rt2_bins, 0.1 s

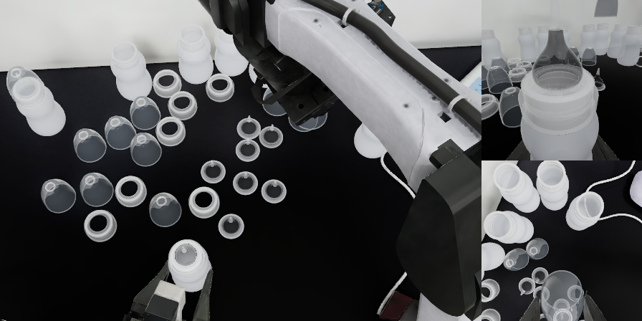R 319 -87 168, 19 -36 -91, -86 -51 2, 34. L 126 62 43, 96 -27 -7, -27 -96 -2, 48. Camera -23 -10 745, 40 1 -92, 4 -100 0

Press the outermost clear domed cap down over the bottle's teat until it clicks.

0 119 136 130 128 128 137 194 128 128 128 128 128 128 155
